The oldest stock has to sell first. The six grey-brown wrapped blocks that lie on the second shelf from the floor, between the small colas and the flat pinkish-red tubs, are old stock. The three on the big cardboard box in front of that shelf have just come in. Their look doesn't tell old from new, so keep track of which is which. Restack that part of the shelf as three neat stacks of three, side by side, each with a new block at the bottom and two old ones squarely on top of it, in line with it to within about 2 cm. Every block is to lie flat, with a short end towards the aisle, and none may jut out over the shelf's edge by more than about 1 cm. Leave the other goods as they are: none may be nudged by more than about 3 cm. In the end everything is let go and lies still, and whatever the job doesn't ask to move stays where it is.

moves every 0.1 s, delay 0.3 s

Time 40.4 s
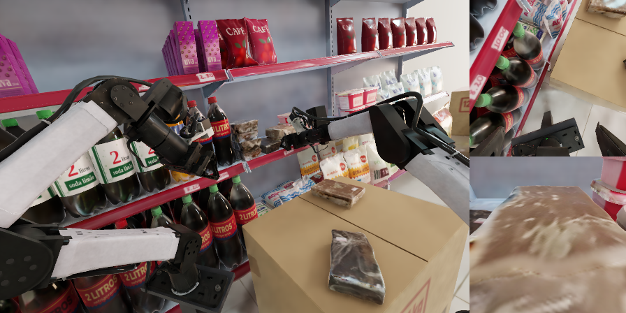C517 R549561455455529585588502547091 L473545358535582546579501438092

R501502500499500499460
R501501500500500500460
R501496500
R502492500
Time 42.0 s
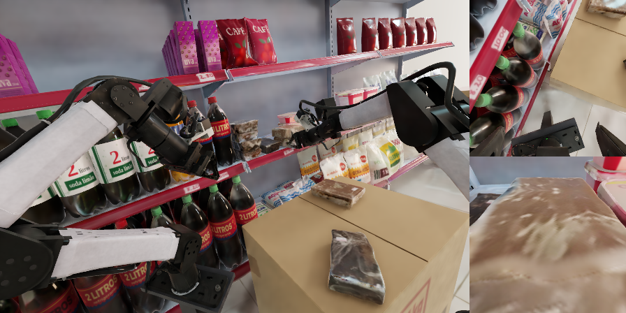C517 R556561444456540581589504546074 L473545358535582546579501438092

R506426488514499503490
R506426488514499503490
R506426488514499503490
R507426488514499503490
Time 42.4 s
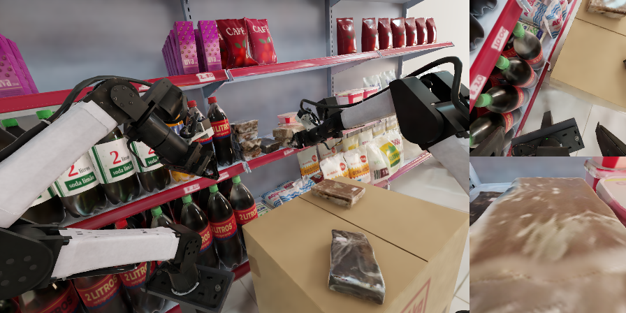C517 R556560443457541580589505546074 L473545358535582546579501438092

R506427489514499503490
R505428490514499503490
R503431491514499503490
R500438492513498502490
R497452493510498501490
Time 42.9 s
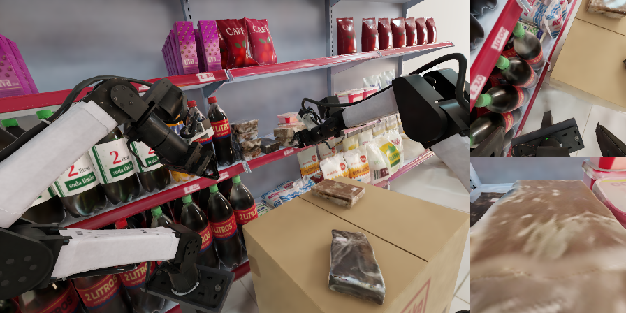C517 R558559442457540581589505545074 L473545358535582546579501438092

R496466496508498501490
R497478498505499500490
R497488500503500500490
R498494501
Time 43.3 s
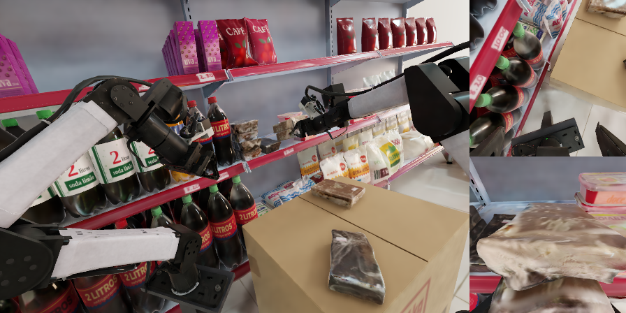C517 R559547440455533583589504546074 L473545358535582546579501438092

R499496501
hold
R500508503
R500521504495501499490
